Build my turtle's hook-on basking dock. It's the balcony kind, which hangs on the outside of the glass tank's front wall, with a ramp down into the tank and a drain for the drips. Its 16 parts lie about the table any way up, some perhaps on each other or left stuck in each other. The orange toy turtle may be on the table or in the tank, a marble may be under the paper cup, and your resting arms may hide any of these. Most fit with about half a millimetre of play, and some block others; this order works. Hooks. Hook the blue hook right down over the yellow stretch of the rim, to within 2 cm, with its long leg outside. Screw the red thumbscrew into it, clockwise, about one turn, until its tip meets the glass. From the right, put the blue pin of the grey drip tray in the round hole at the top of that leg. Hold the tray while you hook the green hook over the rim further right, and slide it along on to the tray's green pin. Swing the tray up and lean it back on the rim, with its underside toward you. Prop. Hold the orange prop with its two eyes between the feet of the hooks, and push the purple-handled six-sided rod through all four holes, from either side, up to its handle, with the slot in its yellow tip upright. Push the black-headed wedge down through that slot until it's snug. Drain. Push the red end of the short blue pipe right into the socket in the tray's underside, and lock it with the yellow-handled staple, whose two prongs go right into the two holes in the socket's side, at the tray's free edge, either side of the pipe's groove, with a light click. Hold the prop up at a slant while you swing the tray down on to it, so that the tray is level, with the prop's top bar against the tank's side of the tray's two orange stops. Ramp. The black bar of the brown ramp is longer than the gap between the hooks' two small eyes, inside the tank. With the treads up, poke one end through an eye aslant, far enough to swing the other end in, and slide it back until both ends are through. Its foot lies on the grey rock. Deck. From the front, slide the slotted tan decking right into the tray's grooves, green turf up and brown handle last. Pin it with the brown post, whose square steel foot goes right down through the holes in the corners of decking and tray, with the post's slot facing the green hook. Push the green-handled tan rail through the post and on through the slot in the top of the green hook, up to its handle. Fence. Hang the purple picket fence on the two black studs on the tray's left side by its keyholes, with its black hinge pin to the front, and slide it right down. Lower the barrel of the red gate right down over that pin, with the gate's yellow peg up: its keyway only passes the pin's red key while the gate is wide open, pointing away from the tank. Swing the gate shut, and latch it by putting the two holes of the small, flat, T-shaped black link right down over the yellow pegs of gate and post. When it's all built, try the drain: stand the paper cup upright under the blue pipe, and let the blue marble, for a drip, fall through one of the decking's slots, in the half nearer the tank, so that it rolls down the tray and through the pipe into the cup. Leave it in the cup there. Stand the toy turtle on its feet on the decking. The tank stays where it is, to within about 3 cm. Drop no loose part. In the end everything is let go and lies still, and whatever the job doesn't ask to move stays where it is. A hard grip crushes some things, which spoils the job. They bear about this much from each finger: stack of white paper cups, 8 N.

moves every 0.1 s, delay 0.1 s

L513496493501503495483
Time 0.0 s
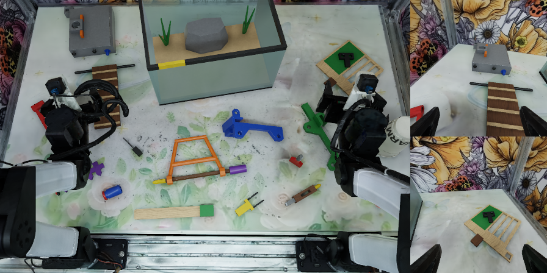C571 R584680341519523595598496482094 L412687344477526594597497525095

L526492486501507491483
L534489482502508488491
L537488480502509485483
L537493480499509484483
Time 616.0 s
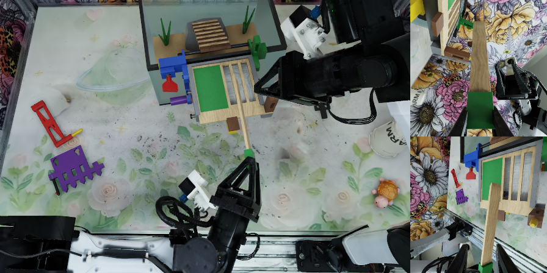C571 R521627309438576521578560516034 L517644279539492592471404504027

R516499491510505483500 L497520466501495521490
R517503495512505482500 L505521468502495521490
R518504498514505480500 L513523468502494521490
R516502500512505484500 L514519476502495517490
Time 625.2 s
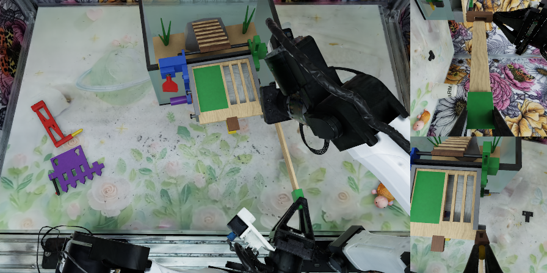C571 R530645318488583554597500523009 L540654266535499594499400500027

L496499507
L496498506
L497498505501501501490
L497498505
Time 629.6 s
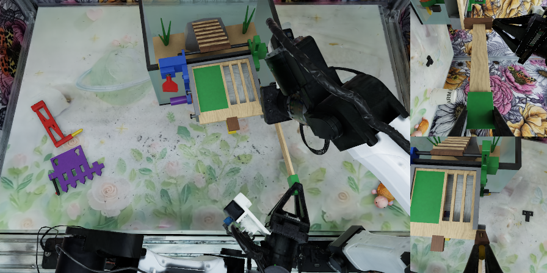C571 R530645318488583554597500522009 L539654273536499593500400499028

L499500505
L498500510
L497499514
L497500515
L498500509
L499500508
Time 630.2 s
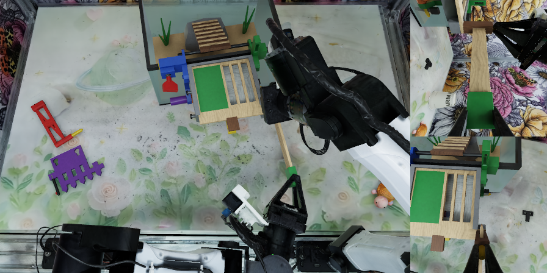C571 R530645318488583554597500522009 L538654277536499593500400499028

L499500507
L498499509
L498500509
L499500509
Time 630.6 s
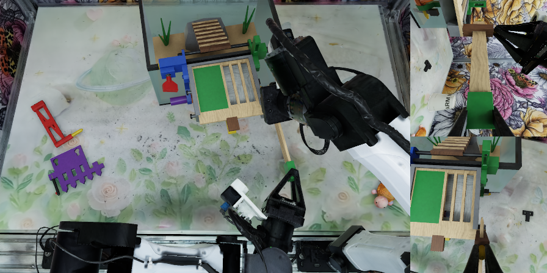C571 R530645318488583554597500522009 L538654280536499593500400499028

L499499508
L499500506
L499500503
hold
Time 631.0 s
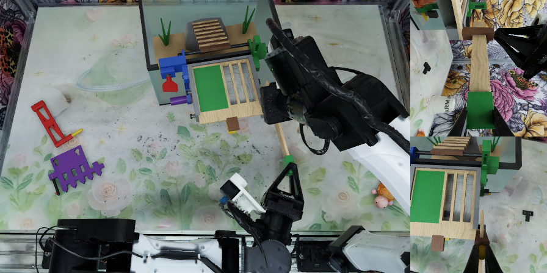C571 R530645318488583554597500522009 L537654282535499593500400499028

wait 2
L499499505
L498499510
L497499514
L497499515
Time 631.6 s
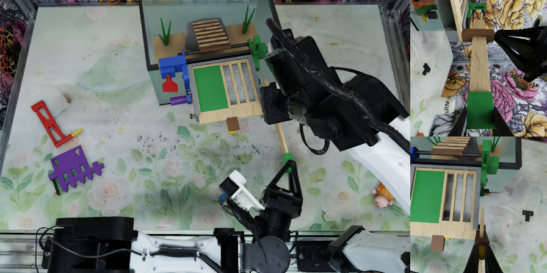C571 R530645318488583554597500522009 L537654285536499593500400499028

L498499513
L499499511
L499499509
L499499508
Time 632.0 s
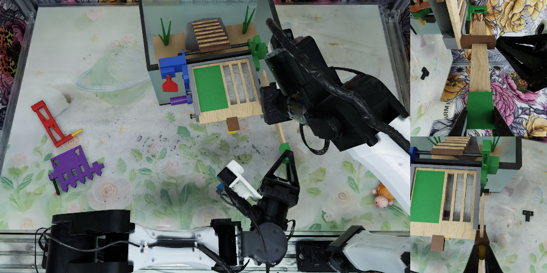C571 R530645318488583554597500522009 L536654289535499594500400499028

L499499508
L499499508
L499499506
L500499503
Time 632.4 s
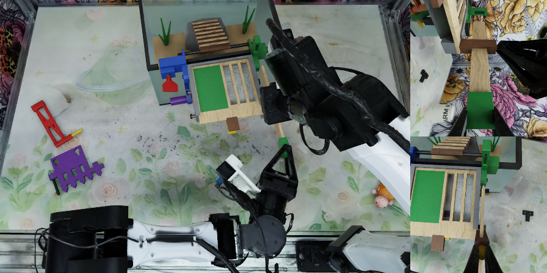C571 R530646318488583554597500522009 L535654292535499594500400499028

hold
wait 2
L499499505
L498499510
L498499513
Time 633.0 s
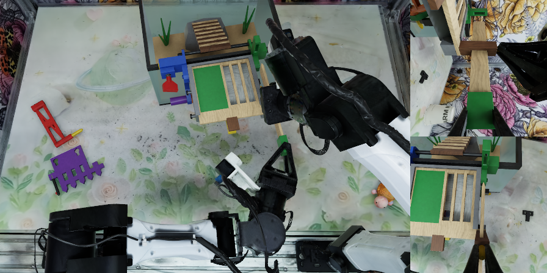C571 R530646317488583554597500522009 L535654293535499594500400499028

L498499514
L498499513
L498499511
L498499510
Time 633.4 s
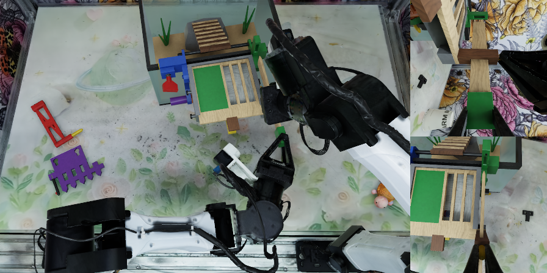C571 R530646317488583554597500522009 L534654298535499594500400499028

L499499509
L499499508
L499499509
L499499506
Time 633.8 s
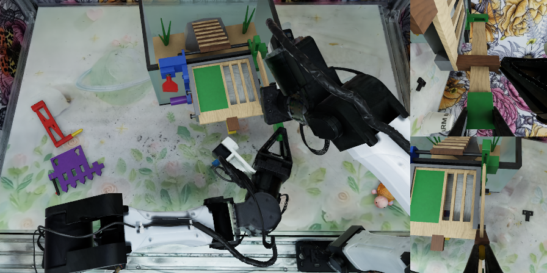C571 R530646317488583554597500522009 L534654301535500594500400499028

L500499504
L500499502
L500499502
hold
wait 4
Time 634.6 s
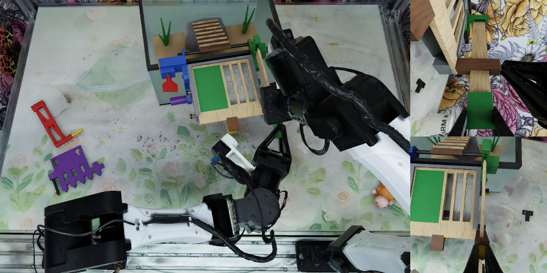C571 R530646317488583554597500522009 L534654302535500593500400499028

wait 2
L500500502
L499501504
L499501505
L499501505
L499501505
L499501505
L499501505
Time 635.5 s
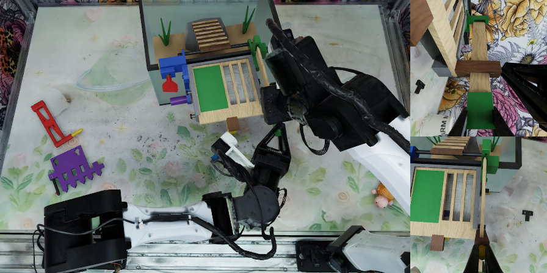C571 R530646317488583554597500522009 L534654303536500593500400499028

L499501504
L499501503
L499501502
L500501502
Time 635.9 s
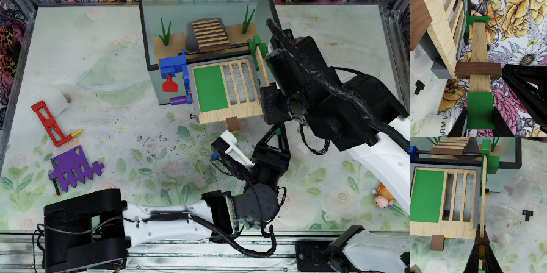C571 R530646317488583554597500522009 L533654303536499593500400499028

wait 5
L500501501501500500490
L500501502
L499501503
L499501505
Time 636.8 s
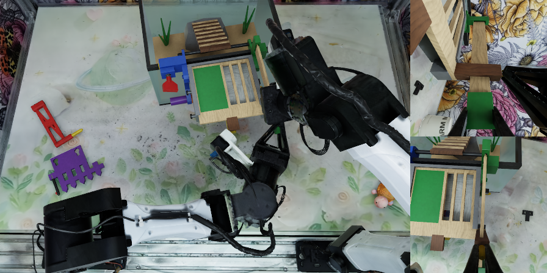C571 R530646317488583554597500522009 L533654304536499593499400499028

L499501507
L499501508
L499501508
L499501507
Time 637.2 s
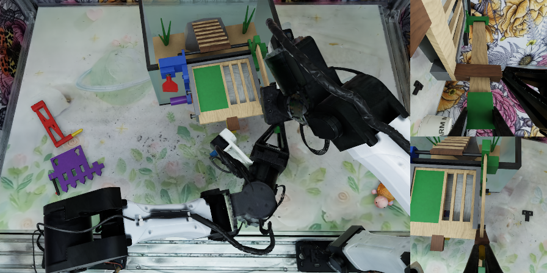C571 R530645318488583554597499522009 L533654304536499593499400499028

L499501507
L499501506
L499501506
L499501505
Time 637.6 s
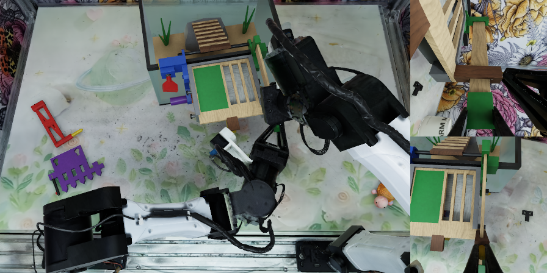C571 R530645318488583554597500522009 L533654305536499593499400499028

L500501503
L502501497
L502501495
L502501495
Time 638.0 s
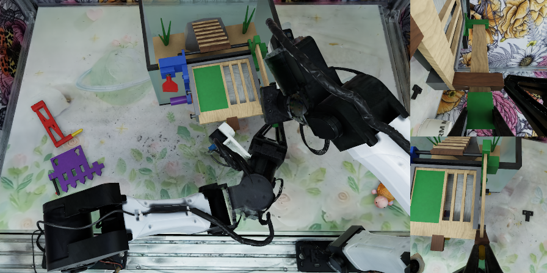C571 R530645317488583554597500522009 L533654307536498593499400498028

L502501496
L501501497
L501501497
L501501497
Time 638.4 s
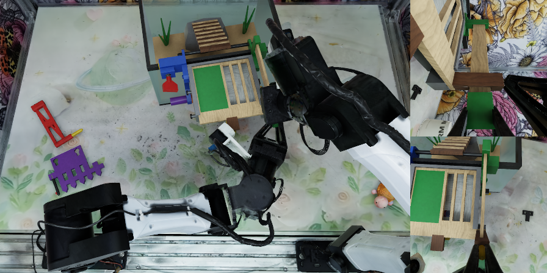C571 R530646317488583554597500522009 L533654307536498593499400498028

L501501497
L500500498
L500501498
hold
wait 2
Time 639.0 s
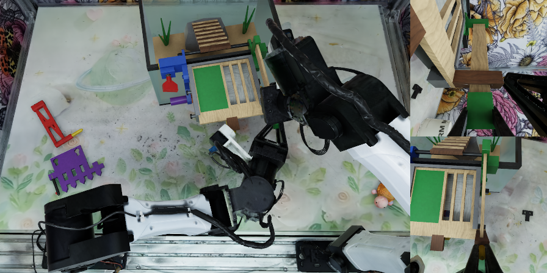C571 R530646317488583554597500522009 L533654306536498593499400498028

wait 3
L500500502
L499500505
L499500507
L499500508
L499500510
L499500510
L499500510
L499500509
L499500509
L499500509
L499500508
L499500508
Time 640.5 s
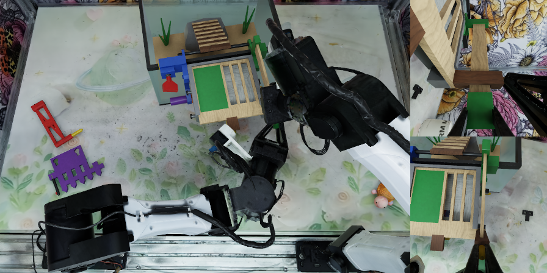C571 R530646317488583554597500522009 L533654307536498593500400498028

L499500506
hold
hold
hold
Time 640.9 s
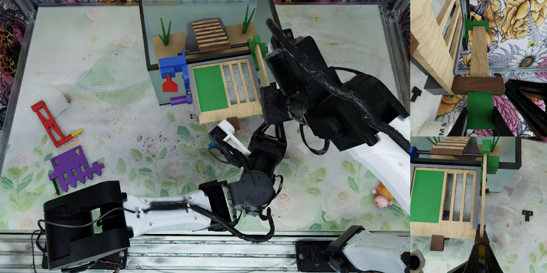C571 R530646318488583554597500522009 L533654309536499593500400498028

R500499500500500500520
R500499500500500500520
R500499500500500500512 L501500498
L501500498
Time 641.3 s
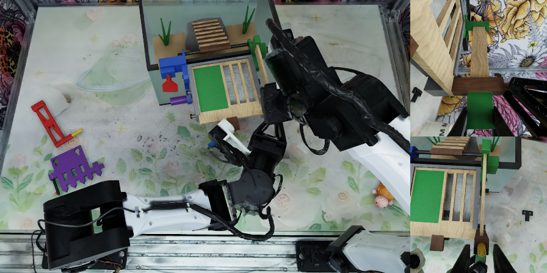C571 R530646317488583554597499522028 L532654310536499593500400498028

L501500498
L501500498
L501500499
L500500501
R501494496 L500500502
R502489492 L500500503
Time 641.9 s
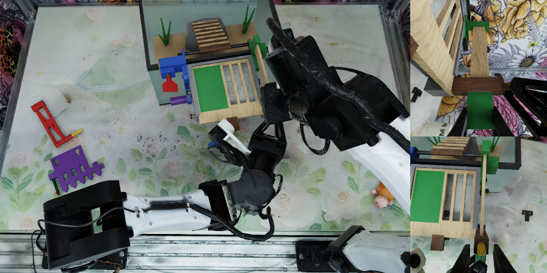C571 R530645317488583554597500522028 L532654310536499593500400498028

R502486490 L499500504
R502490491 L499500504
R504493492 L499500504
R504495492 L499500504
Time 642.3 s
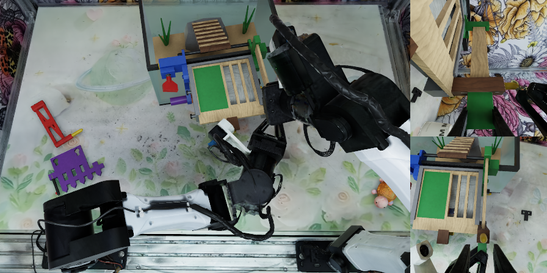C571 R530641315487583554597500524028 L532654310536499593500400498028

R504493493 L499500504
R504491493 L499501503
R505492494 L499501503
R505492493 L499501503
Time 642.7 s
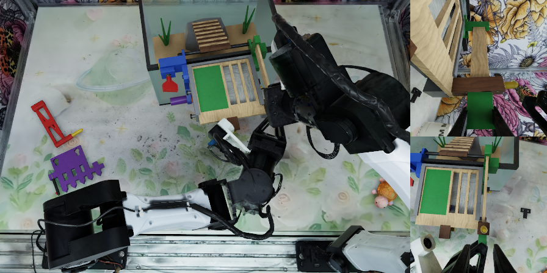C571 R530639313487583553597500524028 L532654310536498593500400498028

R504494495 L499501503
R504496496 L499501502
R504498498 L499501502
R503500499 L499501502
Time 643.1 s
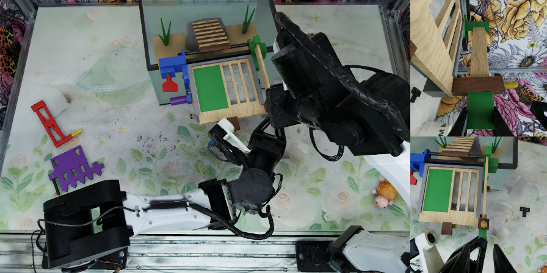C571 R530637312487584553597500524028 L532654310536498593500400498028

R503500499 L499501502
R502499500 L499501502
R502499500 L499501502
R502499500 L499501502
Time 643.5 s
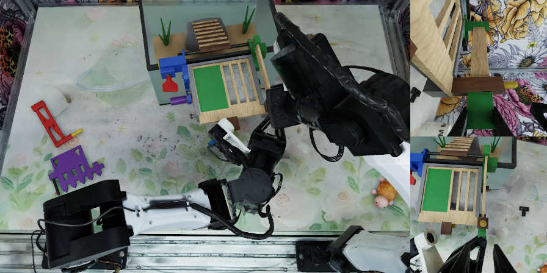C571 R531637312488584554597500523028 L532654310536498593499400499028

L499501501
hold
hold
hold
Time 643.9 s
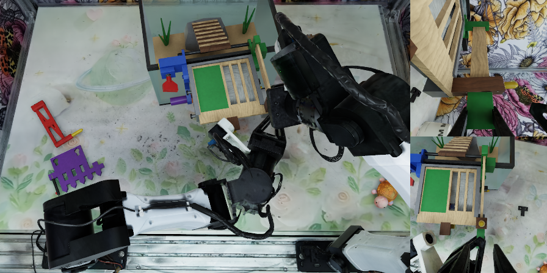C571 R531637312488583554597499522028 L532654310536498593499400499028

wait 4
L499501501500500501518
L499501501500500501518
L499501501500500501516
L504500492
L505500489
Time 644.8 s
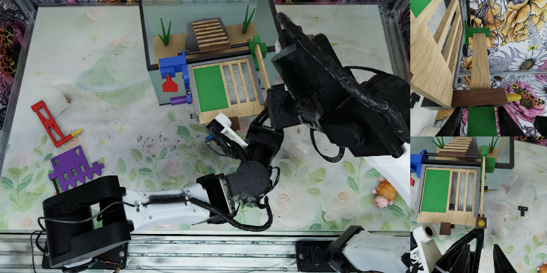C571 R531637312488583554597499522028 L531654313535498594500400498044

L504500491
L500500487
L496500483
L495500487
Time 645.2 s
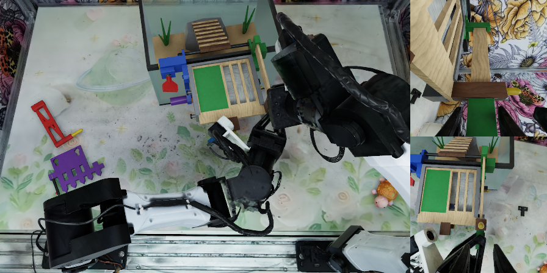C571 R531637312488583554597499522028 L532656310537499593501400499044

L492495488
L491493488
L490493487
L490493488
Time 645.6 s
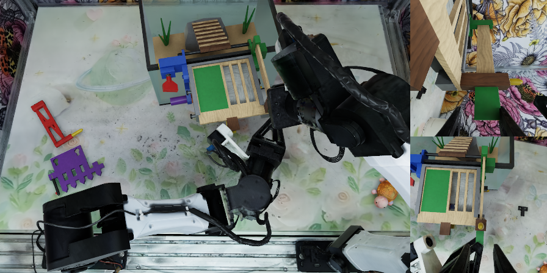C571 R531637312488583554597499522028 L532656306537499593501400499044

L491493489
L491493490
L491493489
L491491491
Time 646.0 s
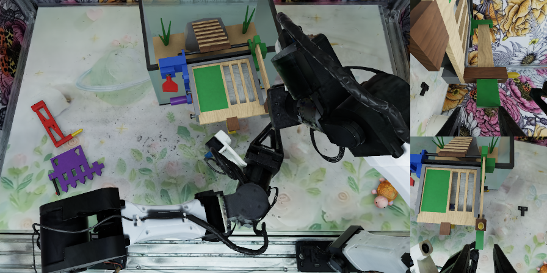C571 R531637312488583554597499522028 L531658303537500593503400499044

L491488495501498497500
L492486498501498496500
L493487499501498496500
L494487499501498496500
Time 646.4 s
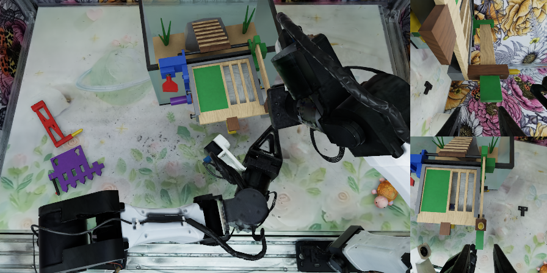C571 R531637312488583554597499522028 L530658302537500593503400499044

L494487499501498496500
L495488499501499497500
L496492499
L498497500
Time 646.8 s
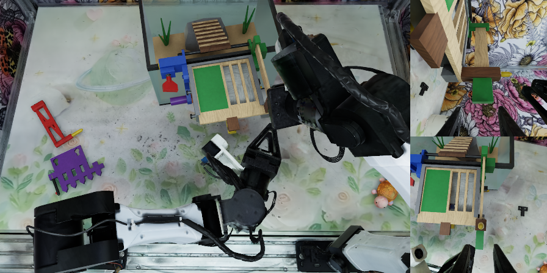C571 R531637312488583554597499522028 L529654302536498593500400498044

hold
L501502500
L501502500
L501502500
L501502500
L501502500
L501502500
L501502500
L501502500
hold
L487505498497500508513
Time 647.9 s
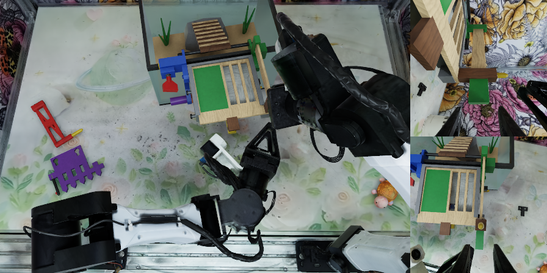C571 R531637312488583554597499522028 L528654302536498593500400498044

L473508495495500515513
L461508493492501521519
L458505492491501522513
L458510492490500524519
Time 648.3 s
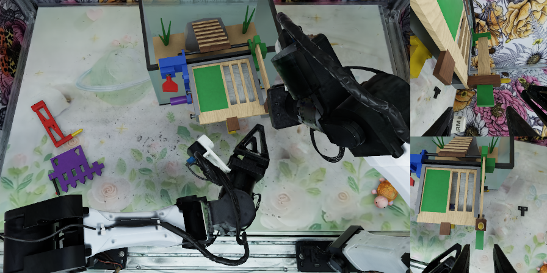C571 R531637312488583554597499522028 L518654300535508593515401502069

L458520491489500528512
L457526491488500530519
L455527491488500530513
L453526491488500530507
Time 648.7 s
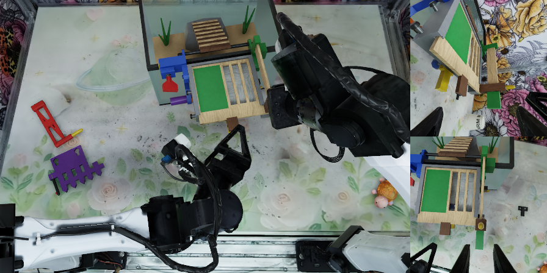C571 R531637312488583554597499522028 L506656297532524592538408510093

L451524491488499530500
L450522492487498530500
L449518492488497529500
L449513492488496527500
